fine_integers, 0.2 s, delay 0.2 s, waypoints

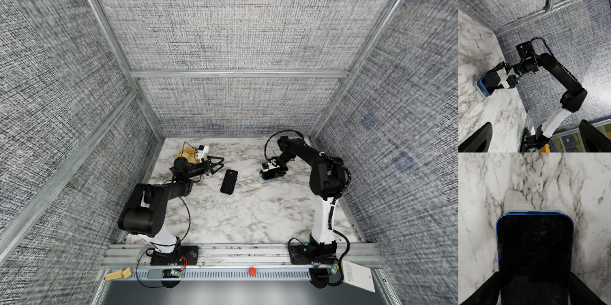R 413 -202 38, -5 29 -96, 96 29 4, 71. L 352 99 220, 29 -96 5, -32 -5 95, 93. Camera -60 64 795, 64 0 -77, -1 -100 0
41288,-20215,3846,-17314,-23370,-3027,7112,35184,9929,22043,15414,-242,4969,9314

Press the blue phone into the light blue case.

40894,-20296,2377,-17271,-23129,-2566,8984,35104,9908,22152,15440,-218,5057,9440
